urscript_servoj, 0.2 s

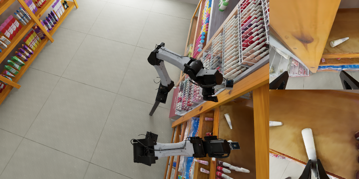R joints 20 69 55 -22 1 0, 351 -102 233, 76 27 -59, 34 -94 1, 11. L joints -23 52 64 -50 -19 -14, 271 169 309, 82 -1 -58, -1 -100 0, 95. Camera -101 -240 1019, -12 37 -92, 95 30 0
servoj([0.3507, 1.2041, 0.9517, -0.3827, 0.0102, -0.0049]) # right
rq_move(224) # right
servoj([-0.4100, 0.9139, 1.1227, -0.8665, -0.3247, -0.2474]) # left
rq_move(0) # left

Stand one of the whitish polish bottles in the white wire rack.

servoj([0.3501, 1.1965, 0.9613, -0.3398, 0.0077, -0.0028]) # right
rq_move(255) # right
